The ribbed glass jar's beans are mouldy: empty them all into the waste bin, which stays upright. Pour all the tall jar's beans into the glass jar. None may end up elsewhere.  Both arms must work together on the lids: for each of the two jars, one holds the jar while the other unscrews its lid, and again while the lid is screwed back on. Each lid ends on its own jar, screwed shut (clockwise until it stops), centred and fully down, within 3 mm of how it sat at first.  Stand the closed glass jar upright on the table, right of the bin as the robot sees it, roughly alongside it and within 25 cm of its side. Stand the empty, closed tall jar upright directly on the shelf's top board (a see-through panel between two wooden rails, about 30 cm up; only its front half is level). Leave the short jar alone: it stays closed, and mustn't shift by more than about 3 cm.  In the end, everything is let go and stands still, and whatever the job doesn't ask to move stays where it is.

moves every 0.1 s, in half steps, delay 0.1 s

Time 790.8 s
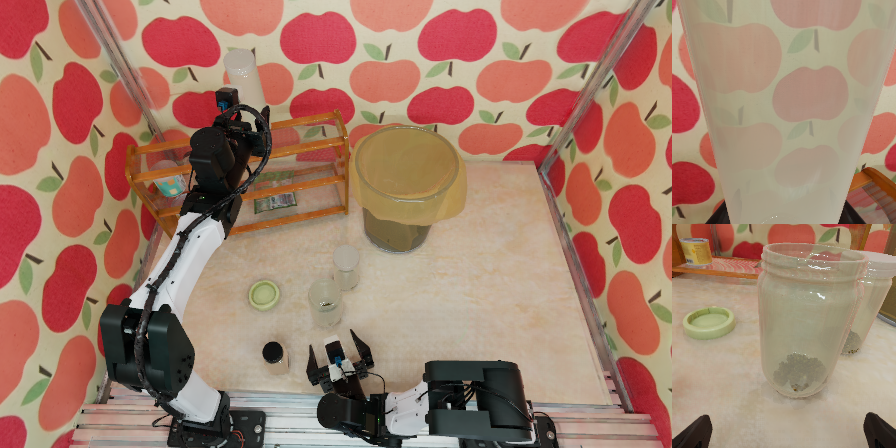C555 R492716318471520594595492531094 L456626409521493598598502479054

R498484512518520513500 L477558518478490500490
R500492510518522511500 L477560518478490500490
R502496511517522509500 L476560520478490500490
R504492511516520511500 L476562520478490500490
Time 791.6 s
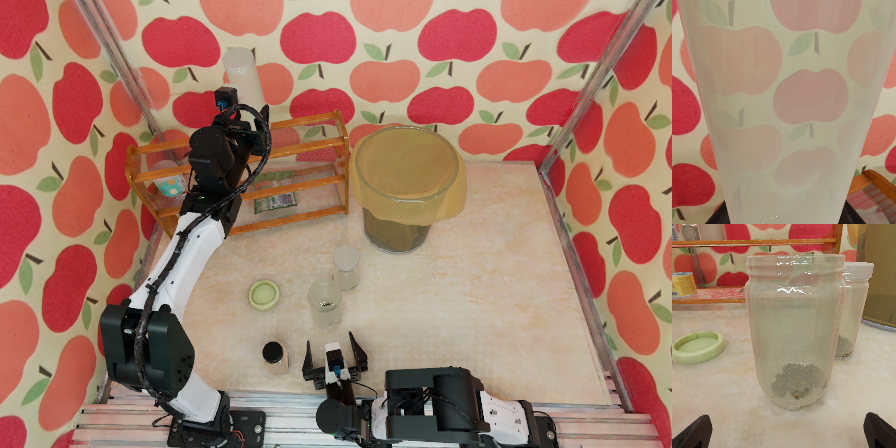C555 R491717320481506598598500520094 L455625409521492597598502479054

R503490507504508499500 L479564519478490500490
R503494507503506496500 L478564521478490500490
R501496506503506494500 L479564519478490500490
R501496506503506494500 L479562519478490500490
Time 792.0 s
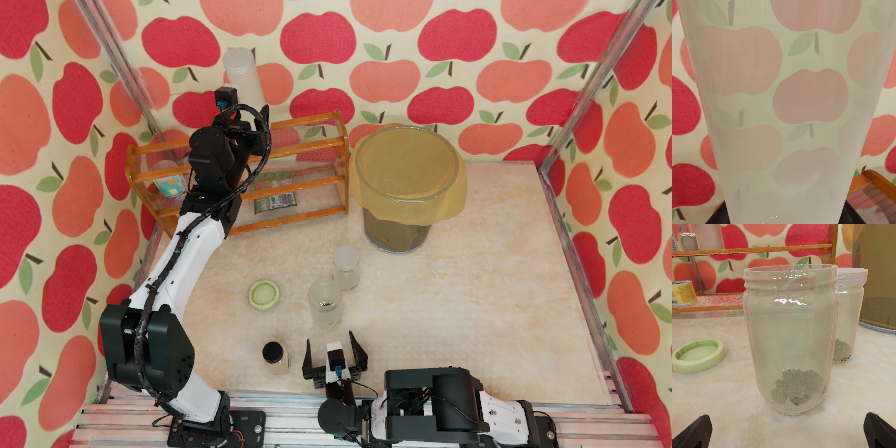C555 R491716320481504598598502519094 L455625409521492597598502479054

R501496506501506494500 L479562519478490500490
R501498506501506494500 L479562519478490500490
R501498506501506494500 L479562519478490500490
R501496506503506496500 L479562519478490500490
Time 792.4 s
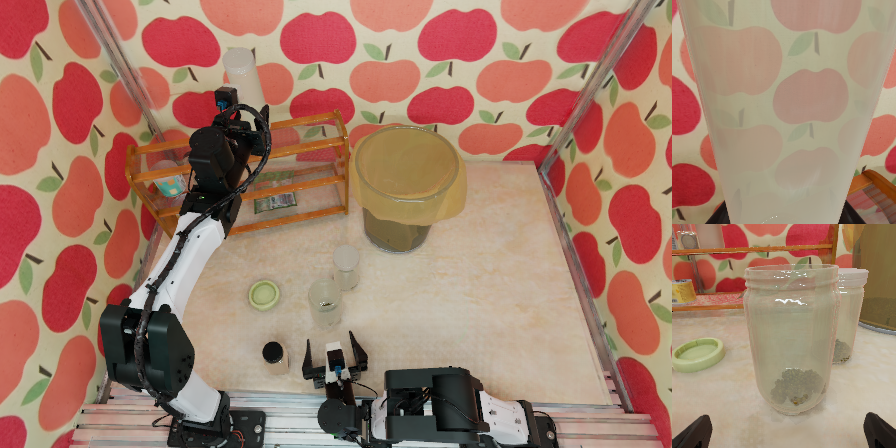C555 R491716320481504598598501519094 L455625409520492598598502480054

R501496506503506496500 L481562519478492500490
R501496506503506496500 L486554514480494501490
R501498506501506496500 L493542507484496501490
R501498506501506496500 L498526502488498500490
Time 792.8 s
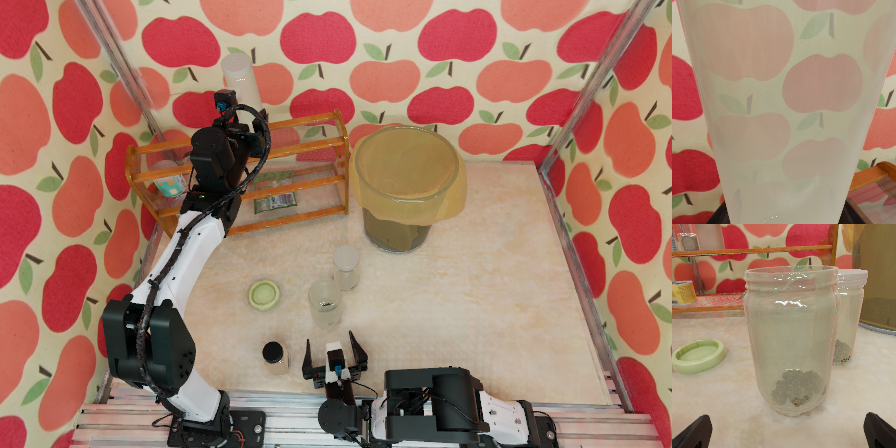C555 R491716320481504598598502519094 L453630411517497599599501483054

R501498506501506494500 L500520500492500501490
R501496506503506496500 L500520500492500501490
R501496506503506496500 L500518500492500501490
R501496506503506496500 L500518500492500501490
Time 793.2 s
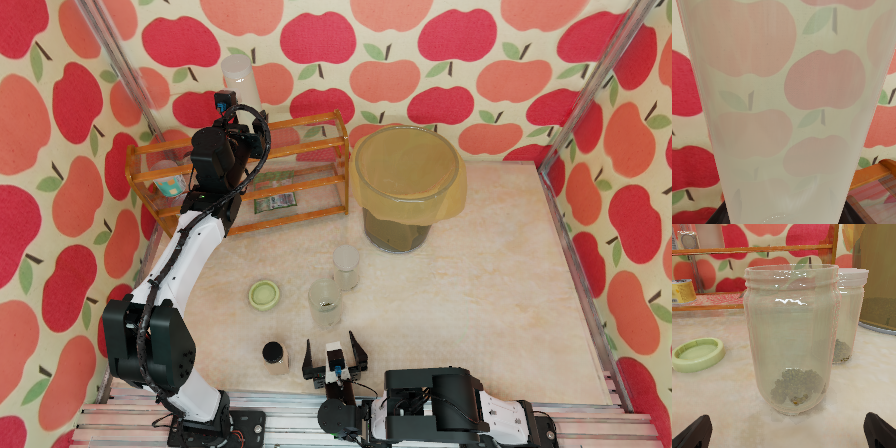C555 R491716320481504598598501519094 L452631411516498599599501484054

R501498506501506496500 L500518500492500501490
R503498507501506494500 L500518500492500501490
R503500507501506494500 L502518500492500501490
R501498506501506496500 L502514500494500501490
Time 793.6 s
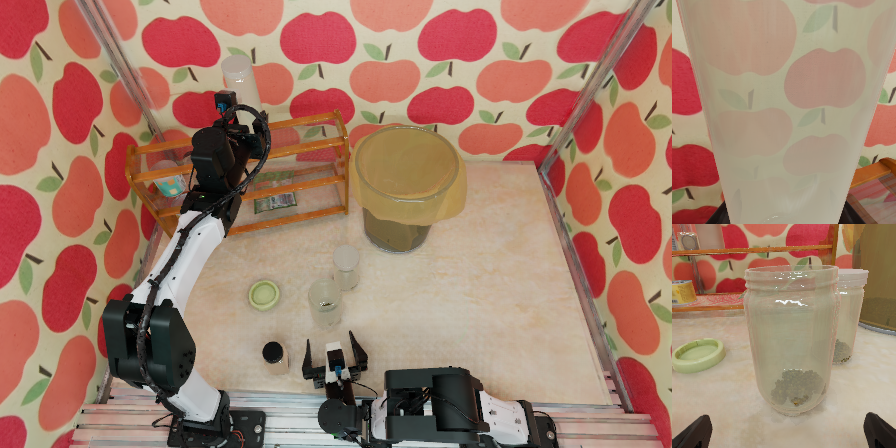C555 R491716320481504598598501519094 L452632411516500599599500484054

R501498506501506496500 L500510500
R501496506503506496500 L502506500
R501496506503506496500 L502506500
R501496506503506496500 L502506500
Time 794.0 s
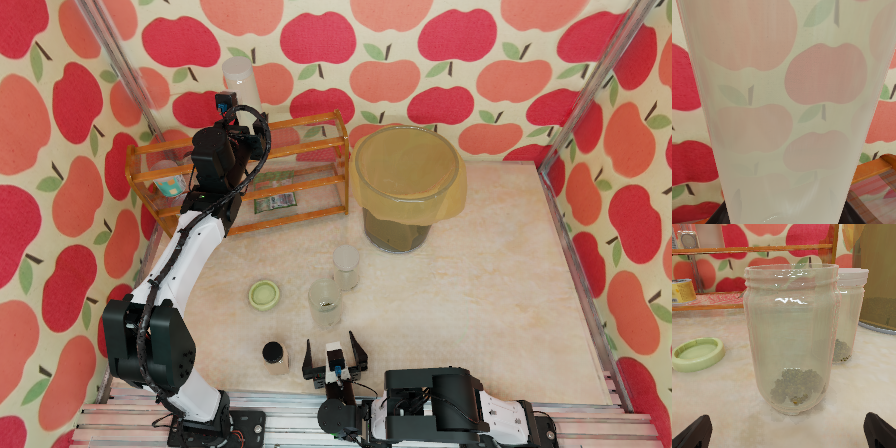C555 R491716320481504598598501519094 L452632411516501599599500484054

R501498506501506496500 L502506500
R503498507501506494500 L502506500
R503498507501506494500 L502506500
R501498506501506496500 L502506500
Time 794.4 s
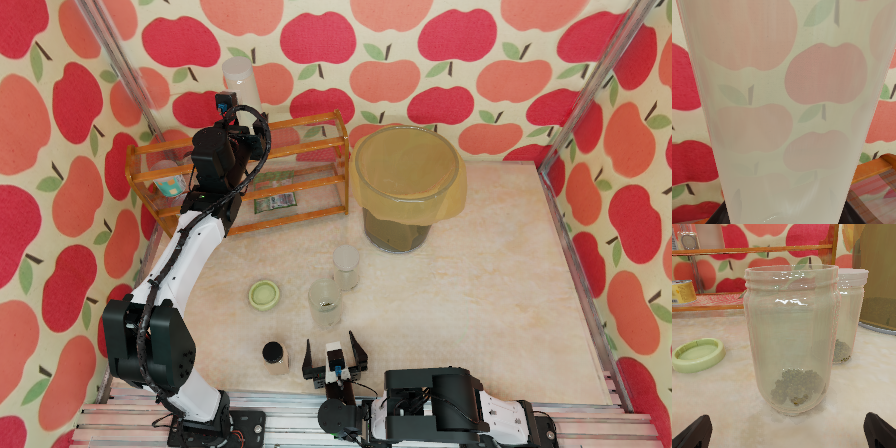C555 R491716320481504598598501519094 L452632411516501599599500484054

R501496506503506496500 L502504500
R501496506503506496500
R501496506503506496500
R501498506501506496500
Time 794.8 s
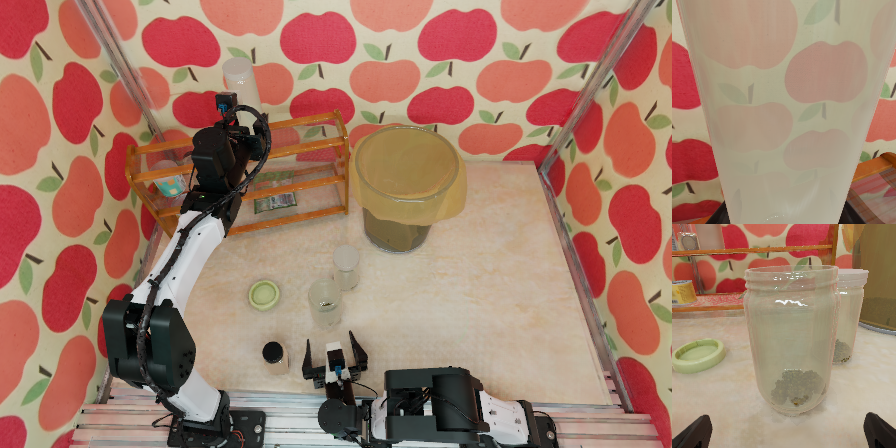C555 R491716320481504598598502519094 L452633411516501599599500484054

R503498507501506496500
R503498507501506494500
R501498506501506496500
R501496506503506496500
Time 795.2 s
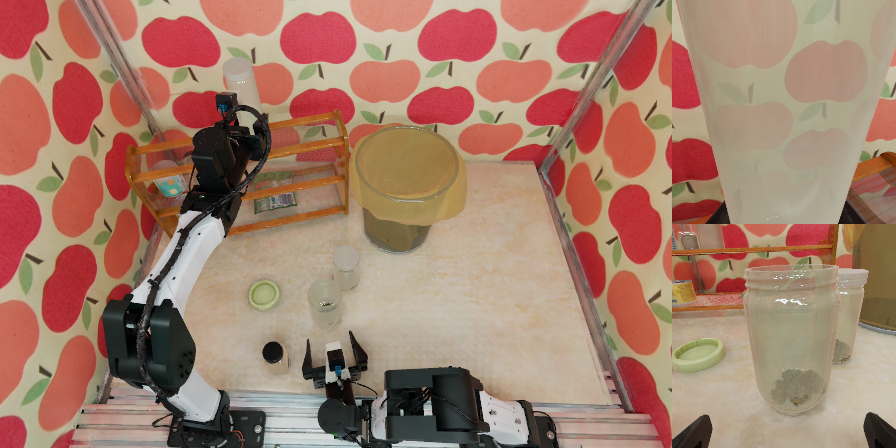C555 R491716320481504598598501519094 L452633411516502599599500484054

R501496506503506496500
R501496506503506496500
R503498507501506496500
R503498507501506494500
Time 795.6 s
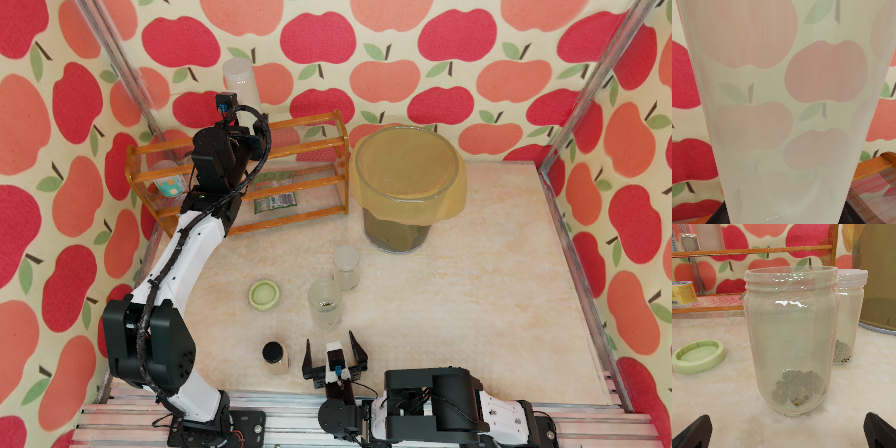C555 R491716320481504598598502519094 L452633411516502599599500484054

R503500507501506494500
R501498506501506496500
R501498506501506496500
R500498512501506496500 L500504500
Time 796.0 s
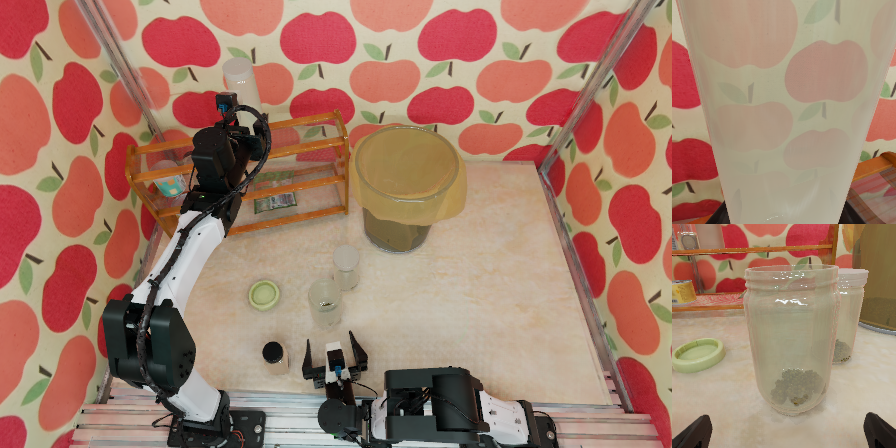C555 R491716320481504598598501519094 L452633411516502599599500484054

R499496520503506496500 L500508500
R498498538503506496500 L500516500
R493500554503506496500 L500524500
R495500568501506496500 L500534500
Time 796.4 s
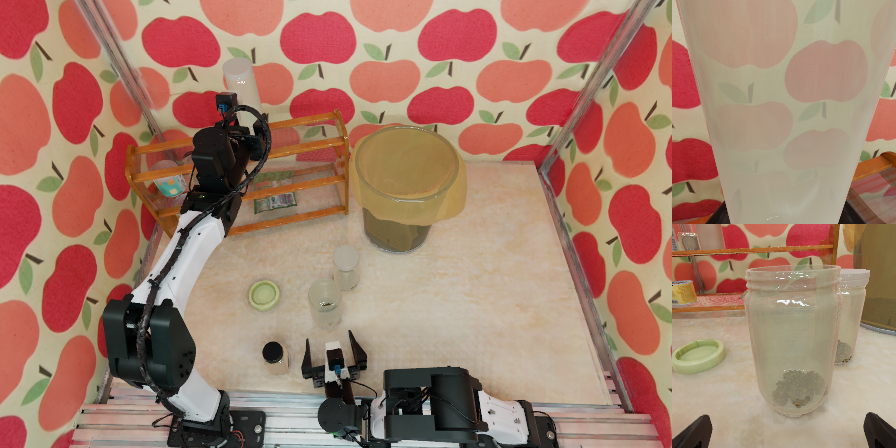C555 R490716322482504598598502518094 L452633411516502599599500484054

R493498568 L500538500
R492498549 L500528500
R489500541 L500520500
R490502537 L500516500
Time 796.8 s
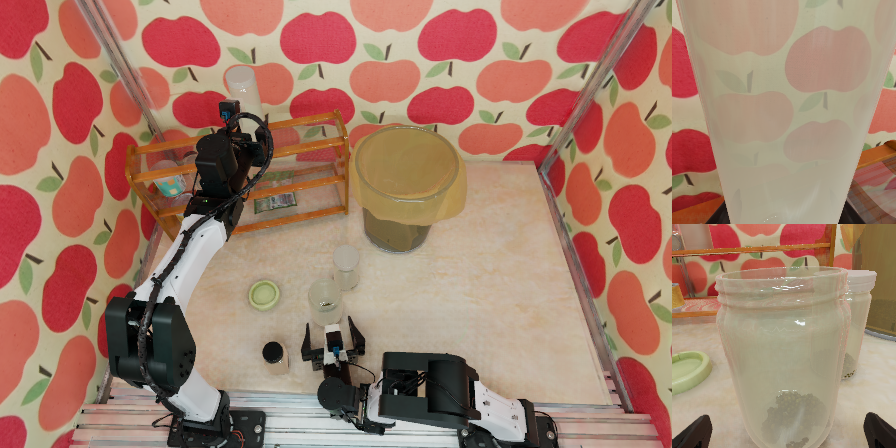C555 R490716330483504598599502517094 L452638411516503599599500484054

R491500539 L500518498
R495498532 L500516498
R497498530 L500512498
R495500528 L500510500
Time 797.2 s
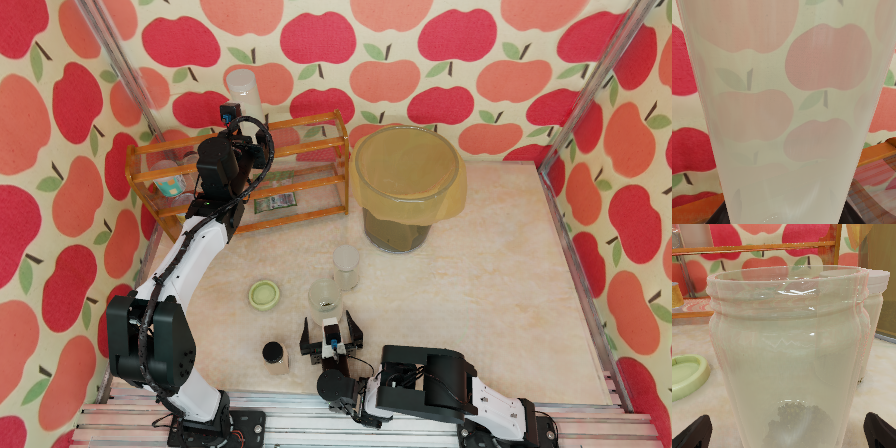C555 R489716333482504598598502518094 L452639411516503599599500484054

R497500532 L498510500
R497500532503504496500 L500512500
R499500530503504496500 L500508498
R497498528503502496500 L500508498
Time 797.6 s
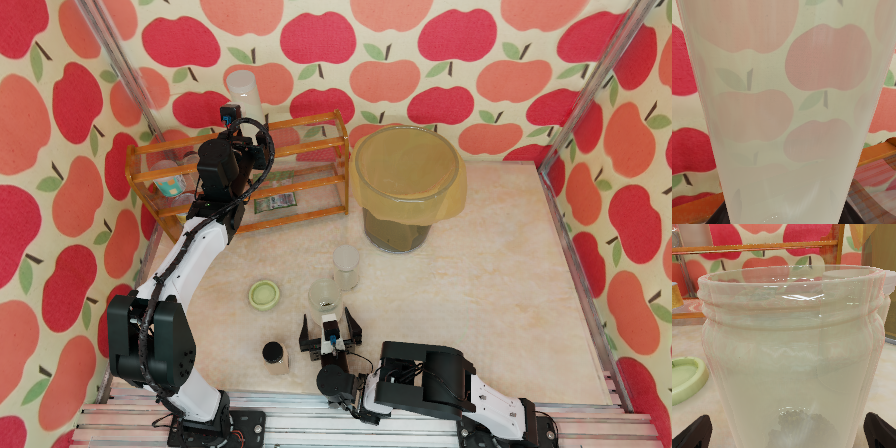C555 R488717335482504598598502518094 L452640411516502599599500484054

R500498524 L500508500
R499496520 L500508498
R499498518503504496500 L500506498
R501498516501504494500 L500508498
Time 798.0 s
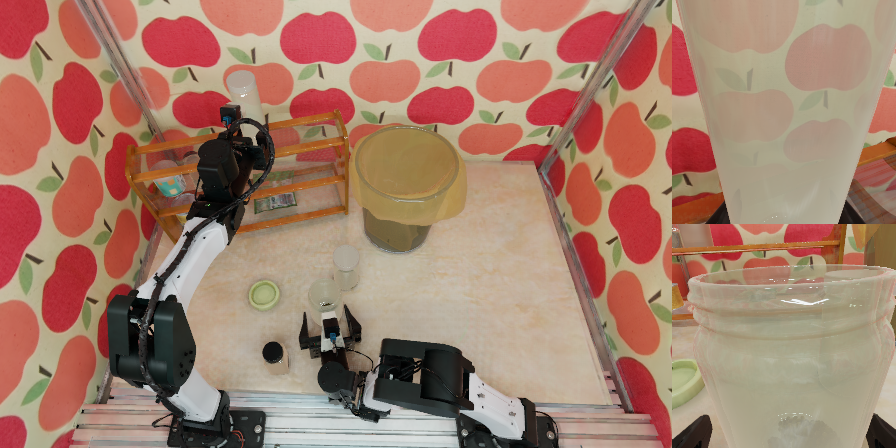C555 R488717336482504598598502518094 L452640411516502599599500484054

R501498516501504494500 L500506498
R501498516501504494500 L500506498
R501498516501506494500 L500506498
R501498516501506494500 L500506498
R503498517501506494500 L500506498
R503500517501506494500 L500506500
R503500517501506494500 L500504500
